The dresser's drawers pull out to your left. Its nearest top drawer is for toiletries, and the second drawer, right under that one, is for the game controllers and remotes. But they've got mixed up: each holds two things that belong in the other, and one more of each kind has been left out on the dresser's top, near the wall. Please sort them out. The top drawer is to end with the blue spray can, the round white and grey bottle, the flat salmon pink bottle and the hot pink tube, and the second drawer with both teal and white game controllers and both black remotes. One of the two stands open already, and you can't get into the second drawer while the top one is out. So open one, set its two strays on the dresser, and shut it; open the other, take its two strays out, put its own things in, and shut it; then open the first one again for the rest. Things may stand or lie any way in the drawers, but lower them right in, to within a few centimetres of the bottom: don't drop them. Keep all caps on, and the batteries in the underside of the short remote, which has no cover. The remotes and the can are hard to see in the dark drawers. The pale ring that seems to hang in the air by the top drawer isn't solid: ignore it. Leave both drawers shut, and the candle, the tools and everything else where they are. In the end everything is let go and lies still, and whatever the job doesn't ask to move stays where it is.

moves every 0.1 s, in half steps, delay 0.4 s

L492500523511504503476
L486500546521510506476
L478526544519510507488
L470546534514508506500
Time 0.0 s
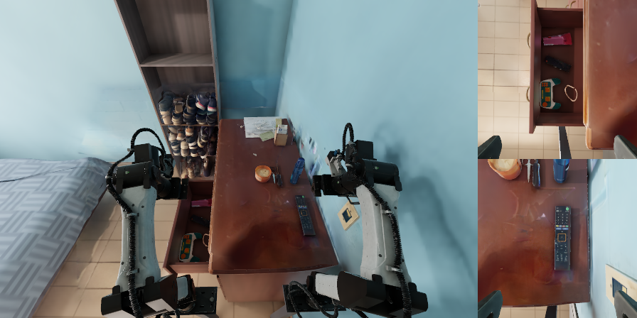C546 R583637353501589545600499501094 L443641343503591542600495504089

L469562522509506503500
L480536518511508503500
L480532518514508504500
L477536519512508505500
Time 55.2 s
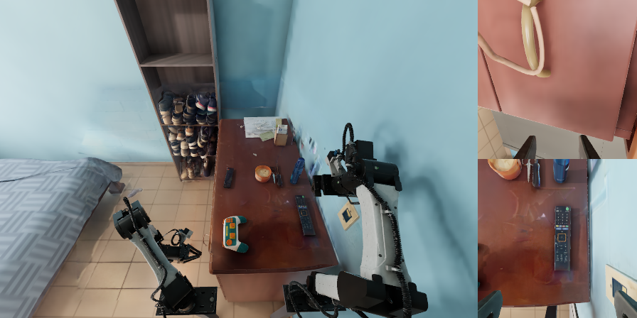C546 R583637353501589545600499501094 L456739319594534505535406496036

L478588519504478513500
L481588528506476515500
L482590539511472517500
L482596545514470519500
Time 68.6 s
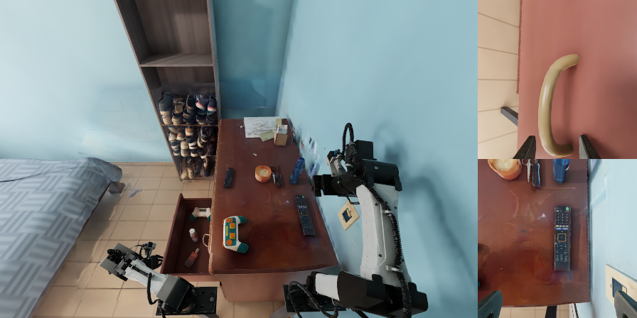C546 R583637353501589545600499501094 L395796328564567539570429508037

L497418582498494551500
L512416584499492554500
L480418602505490561500
L442424615513488571500
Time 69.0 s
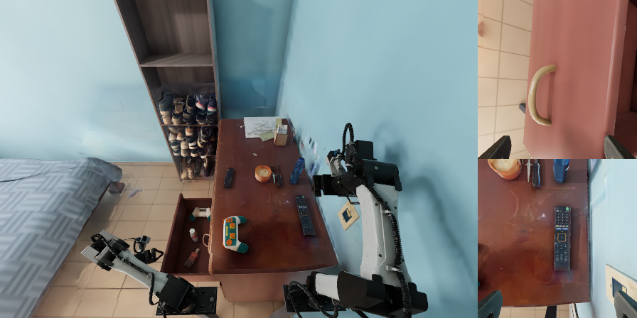C546 R583637353501589545600499501094 L393778332549578538581443512080

L428438596516486560500
L448446592514488554500
L463454594514488554500
L485452598514490554500
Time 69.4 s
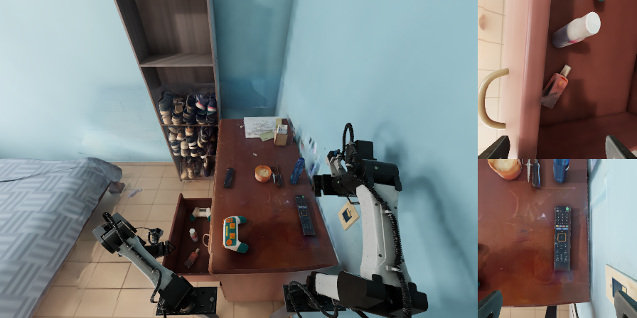C546 R583637353501589545600499501094 L406771338541586532587453514080

L473448600517492549500
L465454606520490548500
L468462610522490548500
L483468611522490548500
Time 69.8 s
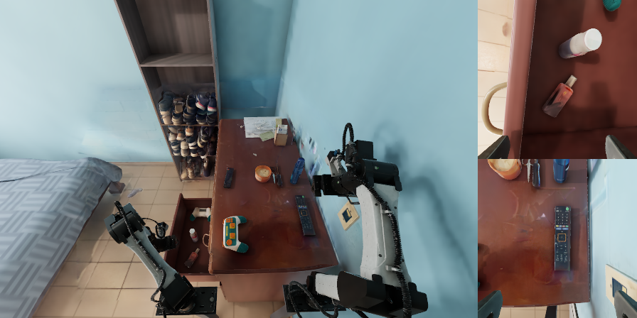C546 R583637353501589545600499501094 L413770343528591529593466516080

L482466603523492541500
L484480601522492539500
L485498596521492536500
L494512592518494534500
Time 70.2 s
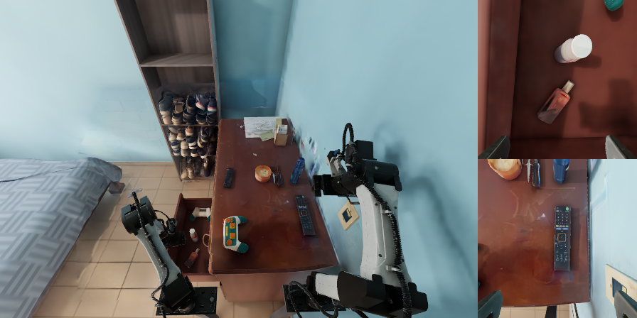C546 R583637353501589545600499501094 L419771349518595527596477516080

L494510585519496530500
L484506580520496525500
L469502580521496523500
L469502578521498521500
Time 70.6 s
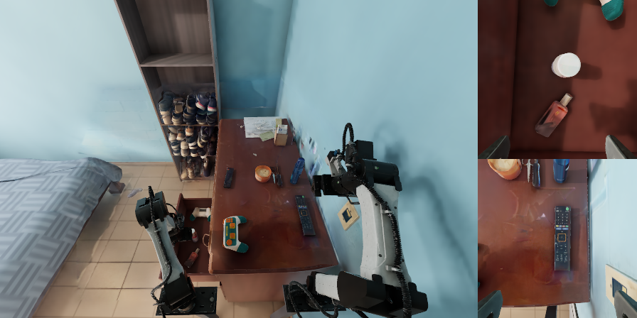C546 R583637353501589545600499501094 L425775355509596527598487514080

L473500572520498519500
L477494571520500517500
L475490570520500517500
L473488572522500517500
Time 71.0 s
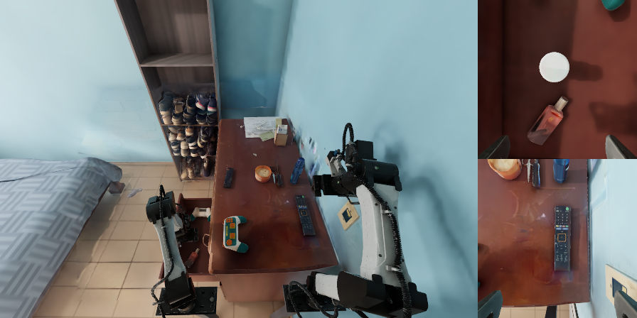C546 R583637353501589545600499501094 L428781356506597524599490513080

L475488570520500517500
L476490568520500517500
L476490568520500517500
L474484568522498517500
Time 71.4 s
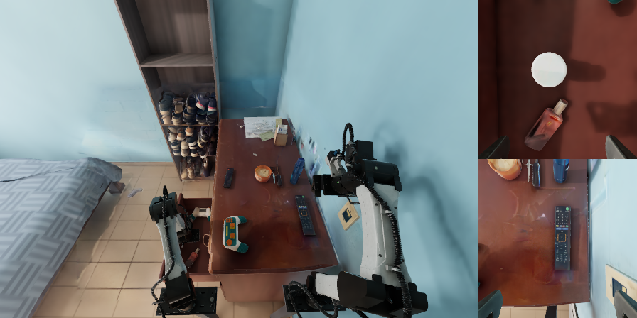C546 R583637353501589545600499501094 L430784356507597523599490511080

L470478569522498517500
L468474570523498516500
L467472572523498516500
L467472570523498516500
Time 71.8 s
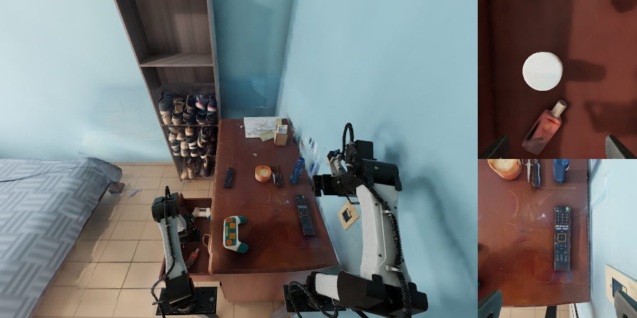C546 R583637353501589545600499501094 L431787356507597522599491510080

L467472570523498516500
L471474565521498515500
L477476550517498509500
L485480536512498507500
L490484524507498504500
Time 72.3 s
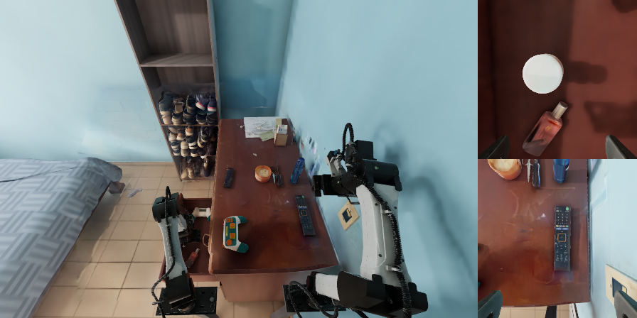C546 R583637353501589545600499501094 L430787358505597524599493510080

L492486517
L496488514
L498488513
L497488511
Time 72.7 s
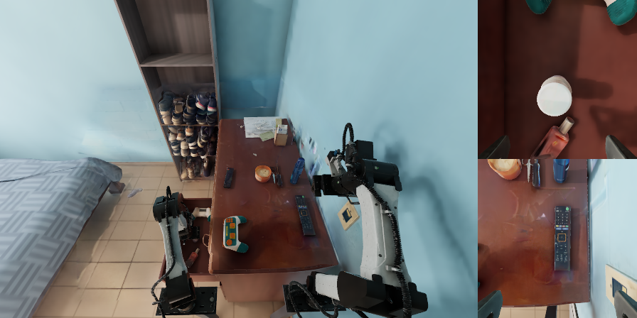C546 R583637353501589545600499501094 L428786363500596529599496511080

L497490511
L499494504
hold
L503502495
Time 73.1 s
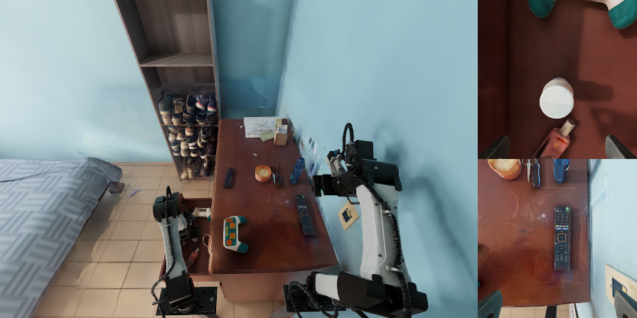C546 R583637353501589545600499501094 L428785364500595530599497511080

L503502495
L503502495
L503504495
L503502495
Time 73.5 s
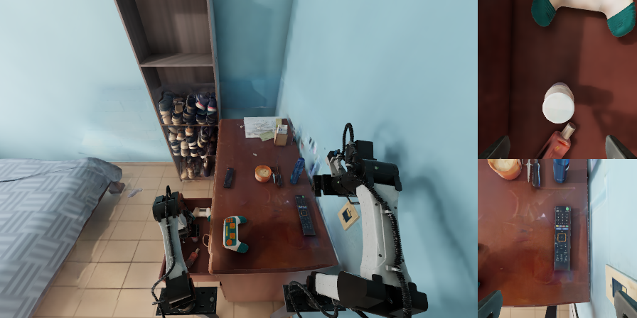C546 R583637353501589545600499501094 L427784365499595531599497511080

L503502495
L501502496
L501502496
L501502496
L499518502500500500500
L497534511502498501500
L496562516
L501596504
L509596483495498497500
L514602469491498497500
L512596476491500497500
L508580485493500498500
L510570478493502498500
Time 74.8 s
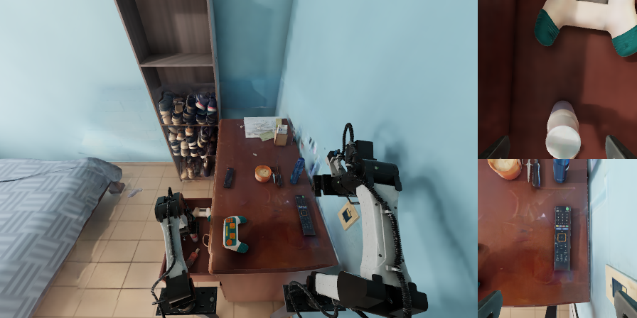C546 R583637353501589545600499501094 L426791371498594535599498511080

L514566469491502497500
L515558466491502497493
L516550462489502497493
L517540458489502497486
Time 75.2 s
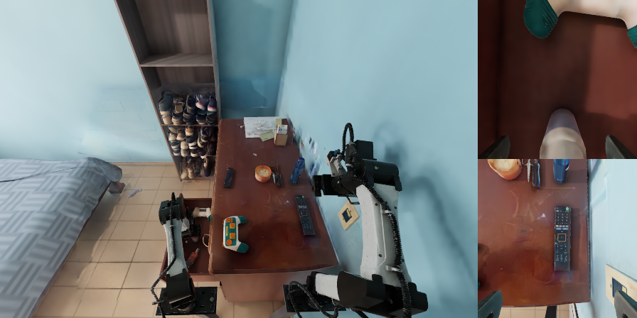C546 R583637353501589545600499501094 L426800373498594535599497511080

L513538461489500497486
L513538461489500497486
L513538461489500497486
L512532463491500497486
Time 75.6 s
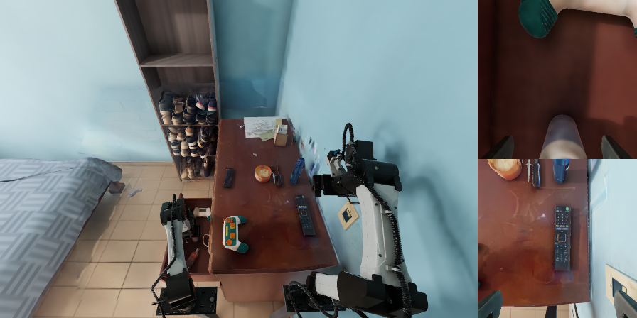C546 R583637353501589545600499501094 L426802374498594535599498511066

L509520472493500498486
L502506491498500499486
L498498501500500500486
L499498502500500500486
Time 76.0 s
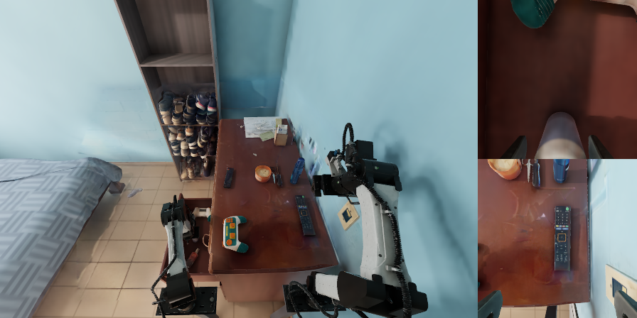C546 R583637353501589545600499501094 L427806369500595532599497511044

L499498502500500500493
L499498502500500500493
L501486502500500500493
L498474501
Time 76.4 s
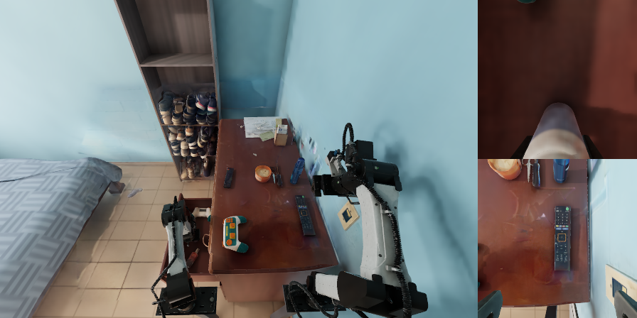C546 R583637353501589545600499501094 L427807368500595531599497511040

L499452502
L499430504
L494430521
L482434551514500504490
L477442569519500507490
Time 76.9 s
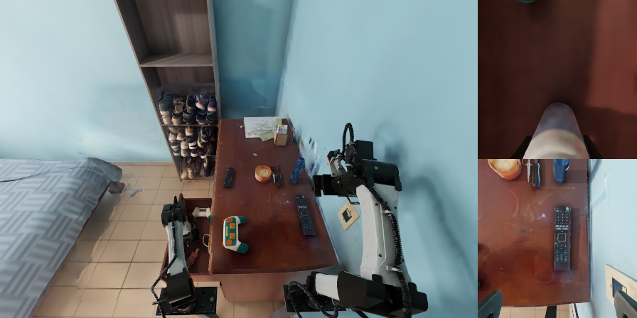C546 R583637353501589545600499501094 L429807364501596527599496511040

L479450563519500507490
L481454556516500506490
L482456553516500506490
L484458551516500506490
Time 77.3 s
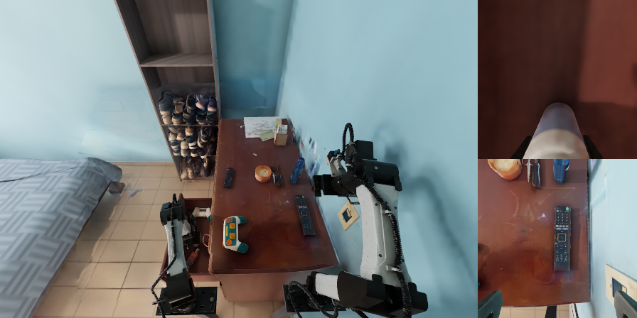C546 R583637353501589545600499501094 L430804361502597524599495511040

L487468541514500504490
L493484525509500503490
L498498507
L501504496
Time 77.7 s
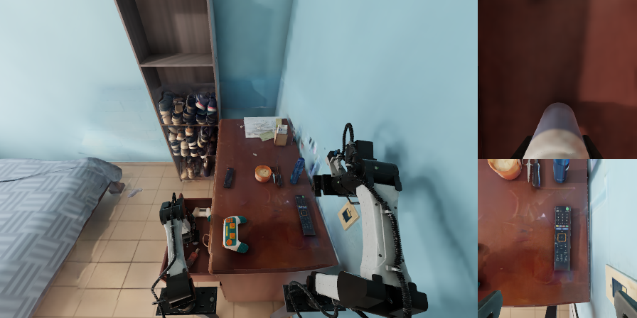C546 R583637353501589545600499501094 L428799366501596528599496511039

L503504495
L501504496
L501504498
L501504498
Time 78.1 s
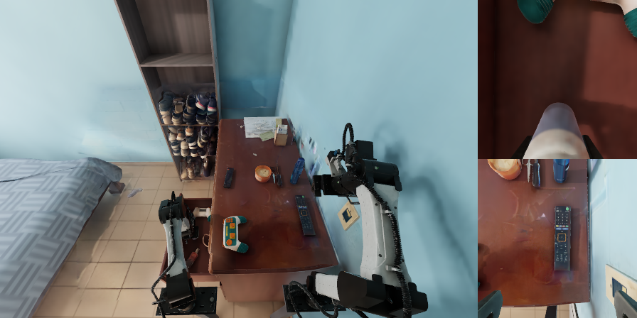C546 R583637353501589545600499501094 L427798369500595531599497511039

L501504498
L501504496
L501504496
L501504496
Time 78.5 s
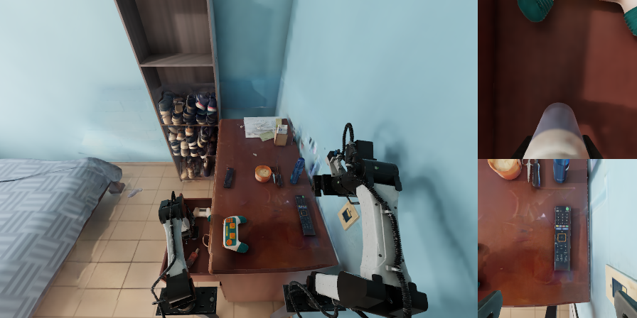C546 R583637353501589545600499501094 L427798369499595531599497511039

L508482491495502497490
L513458486491502498490
L521412487491506498490
L523370506494508500490
L521342523498510501490
L521338527498510501490
